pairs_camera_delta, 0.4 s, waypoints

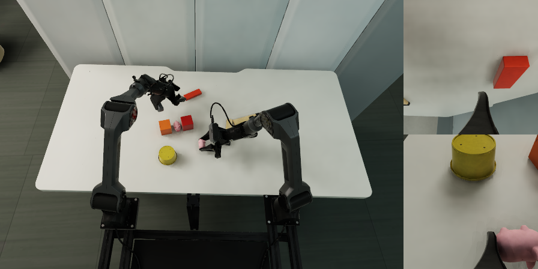R 4 43 1097, -84 28 46, -4 -89 46, 41. L -103 -190 1179, 61 6 79, -46 -79 41, 63. Camera 1021, 2 -47 -88

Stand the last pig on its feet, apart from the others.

R: position x=+1 y=-9 z=-21 rotation rx=-0.6 ry=+0.1 rz=+0.2 grip=-1 | L: position x=+10 y=-11 z=+3 rotation rx=+0.6 ry=+0.0 rz=-0.6 grip=-1
